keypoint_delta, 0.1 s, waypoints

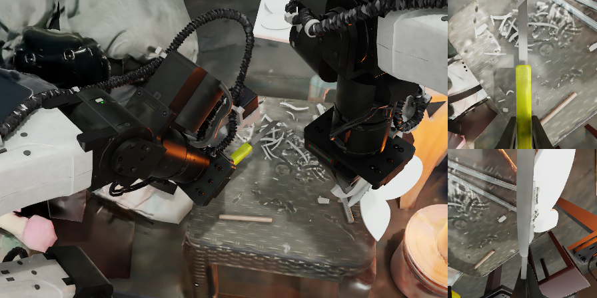R 109 468 237, 2 99 -11, 64 -10 -76, 0. L -58 507 287, 32 89 33, 68 2 -73, 17. Camera 582, -8 84 53, 100 10 0

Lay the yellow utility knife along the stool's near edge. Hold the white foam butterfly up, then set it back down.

R503496525475496489468496484 L500501487491501500516502478
